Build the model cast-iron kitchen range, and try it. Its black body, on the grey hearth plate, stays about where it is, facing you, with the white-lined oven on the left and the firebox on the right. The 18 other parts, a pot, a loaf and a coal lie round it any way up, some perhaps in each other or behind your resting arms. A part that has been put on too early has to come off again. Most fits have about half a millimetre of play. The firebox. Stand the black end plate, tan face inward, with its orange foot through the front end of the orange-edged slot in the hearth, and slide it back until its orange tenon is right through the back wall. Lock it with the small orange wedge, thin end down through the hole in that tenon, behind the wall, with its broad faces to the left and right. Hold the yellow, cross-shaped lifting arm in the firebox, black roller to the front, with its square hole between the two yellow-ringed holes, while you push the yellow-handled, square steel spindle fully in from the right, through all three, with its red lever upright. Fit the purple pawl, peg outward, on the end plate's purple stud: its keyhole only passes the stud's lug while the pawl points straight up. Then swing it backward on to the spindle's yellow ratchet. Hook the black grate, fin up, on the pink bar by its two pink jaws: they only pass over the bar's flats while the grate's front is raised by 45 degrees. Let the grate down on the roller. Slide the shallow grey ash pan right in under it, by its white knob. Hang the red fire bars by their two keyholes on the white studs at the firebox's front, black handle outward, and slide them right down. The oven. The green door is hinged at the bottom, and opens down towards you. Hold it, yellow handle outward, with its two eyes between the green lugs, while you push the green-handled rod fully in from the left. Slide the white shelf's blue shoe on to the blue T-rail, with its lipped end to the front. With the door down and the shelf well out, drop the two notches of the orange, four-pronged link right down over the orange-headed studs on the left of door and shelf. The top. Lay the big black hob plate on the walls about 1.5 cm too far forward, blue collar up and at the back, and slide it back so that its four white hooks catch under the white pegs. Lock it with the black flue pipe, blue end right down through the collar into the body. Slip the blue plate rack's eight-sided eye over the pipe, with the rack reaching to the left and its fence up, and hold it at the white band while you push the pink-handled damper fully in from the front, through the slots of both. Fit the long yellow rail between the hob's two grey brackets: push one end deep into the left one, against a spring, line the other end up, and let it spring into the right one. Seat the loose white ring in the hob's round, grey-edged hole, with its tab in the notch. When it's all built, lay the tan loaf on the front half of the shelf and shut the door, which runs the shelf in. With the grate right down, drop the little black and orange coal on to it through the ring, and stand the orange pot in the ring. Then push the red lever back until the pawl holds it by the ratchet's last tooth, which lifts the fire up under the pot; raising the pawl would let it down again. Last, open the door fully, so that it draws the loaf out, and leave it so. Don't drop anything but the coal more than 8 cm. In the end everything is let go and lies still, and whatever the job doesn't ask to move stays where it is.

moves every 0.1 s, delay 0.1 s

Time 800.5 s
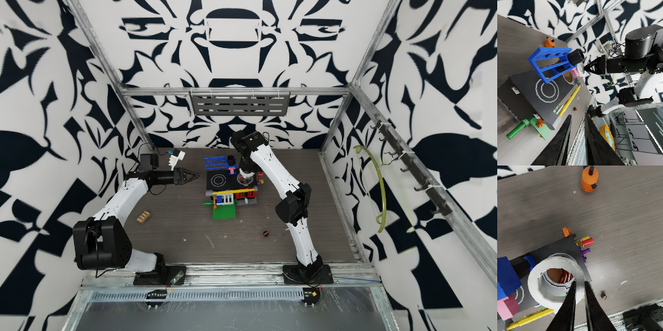C551 R510675380511594533597497476012 L449663365593524527534420452022

R506512483486482497490
R506512485487484498490
R506510489489485500490
R503505495494487502490
R500503501497488504490
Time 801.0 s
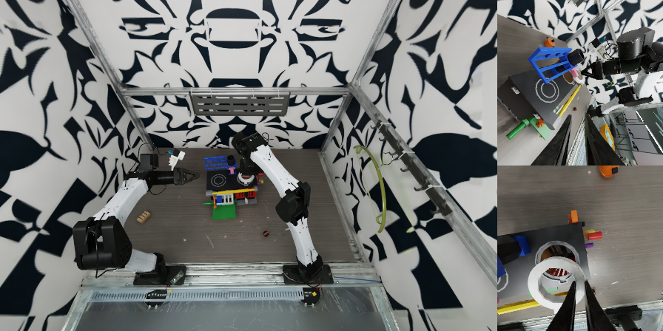C551 R509680377507597523600494496012 L449663365593524527534420452022

R496498506501490506490
R494494510504491507490
R495493510504493507490
R495493510504494507490
R496494510504495506490
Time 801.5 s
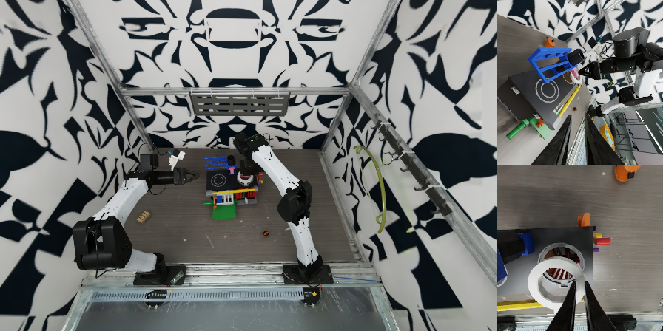C551 R507682379501597523600497508012 L449663365593524527534420452022

R497494509504495506490
R497494509504496506490
R498494509505498506490
R499496507504499505490
R500499505504499504490
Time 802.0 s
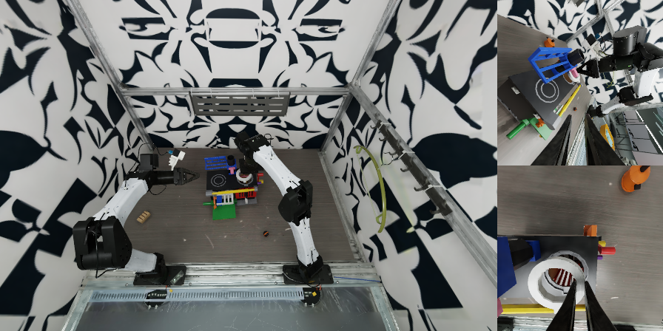C551 R506683382496596526599501513012 L449663365593524527534420452022

R502504500501500503490
R505507495499500501490
R505503496
R504498498
R502493500501500503490
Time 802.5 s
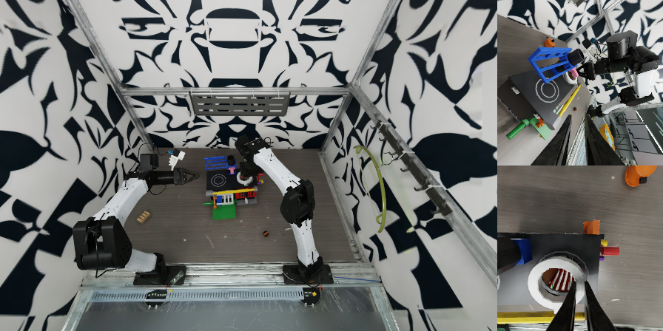C551 R506687381496597525599500513012 L449663365593524527534420452022

R502492500501500503490
R503493500
R503493500
R503494500
R501496499
